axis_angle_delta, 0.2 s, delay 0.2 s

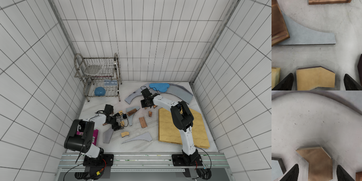R 434 -45 30, 40 11 -91, 23 -97 -1, 57. L 254 163 19, 13 -59 -80, -98 -22 1, 84. Camera -115 49 892, 64 0 -77, 0 -100 0

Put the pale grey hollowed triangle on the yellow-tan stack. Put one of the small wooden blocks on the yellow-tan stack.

right position: 0.1 -0.4 -1.8; rotation: -0.63 -0.04 0.77 0.7; gripper: 5.6
left position: 0.5 -0.1 -0.9; rotation: -0.52 -0.29 0.80 1.0; gripper: 8.3
